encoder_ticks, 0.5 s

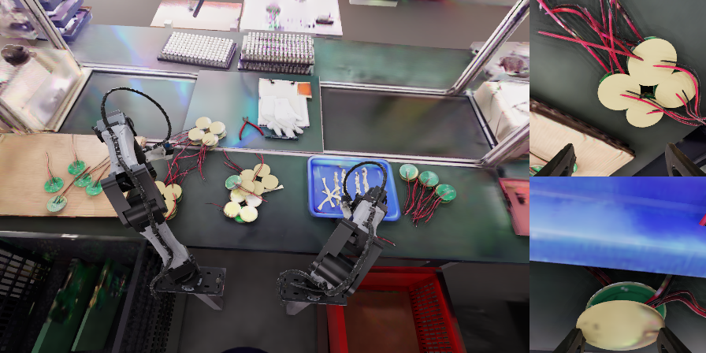R joints -33 80 41 -49 0 -42, 175 -310 24, 3 -2 -100, 15 -99 2, 59. L joints 32 107 94 -78 0 84, 295 377 130, -1 -1 -100, -80 -60 1, 75. Camera -160 -32 964, 50 2 -87, 7 -100 2
1667,2961,2511,1492,2048,1569,59,2408,3264,3122,1161,2047,3008,75

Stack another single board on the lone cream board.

1667,2954,2513,1504,2043,1556,44,2408,3264,3122,1161,2047,3008,76
